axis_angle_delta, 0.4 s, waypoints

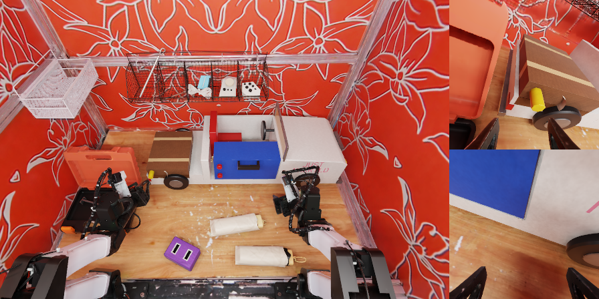R 327 -281 71, 81 17 -56, 30 -94 15, 87. L 340 267 129, 96 -15 -26, -4 -92 39, 51. Camera -127 -54 874, 65 1 -76, 0 -100 -1

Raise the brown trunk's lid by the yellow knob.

right position: -4.0 6.3 1.6; rotation: -0.11 0.24 0.96 29.9; gripper: 8.7
left position: 0.5 -1.6 0.1; rotation: -0.96 0.29 -0.05 23.3; gripper: 5.0
